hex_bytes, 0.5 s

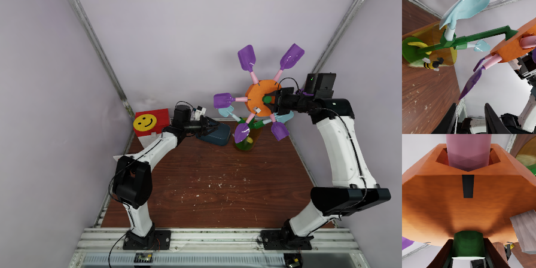R 288 386 517, -45 45 77, 4 87 -49, 32. L 73 518 482, 96 19 20, 22 -96 -16, 36. Camera 800, -1 77 64, 100 1 0

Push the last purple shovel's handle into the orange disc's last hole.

7F180880981583A817FFF8008008008008008009A7
